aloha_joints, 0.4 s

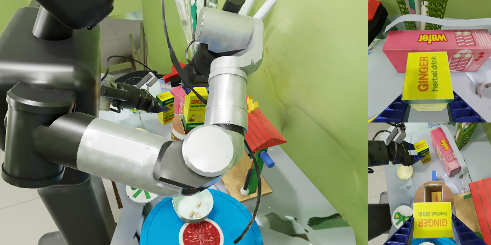R joints -82 -42 37 -101 -99 89 -102, 333 45 365, -9 57 -82, 99 1 -11, 54. L joints 39 23 -23 -139 -44 51 27, 263 307 121, 78 33 -53, 38 -92 0, 47. Camera 169 -611 851, 14 73 -67, 98 -19 0
[0.678, 0.410, -0.394, -2.432, -0.768, 0.886, 0.464, 0.45, -1.431, -0.726, 0.654, -1.766, -1.725, 1.553, -1.778, 0.52]

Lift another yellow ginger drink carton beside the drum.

[0.678, 0.410, -0.394, -2.432, -0.768, 0.886, 0.464, 0.01, -1.420, -0.691, 0.684, -1.728, -1.703, 1.532, -1.799, 0.12]
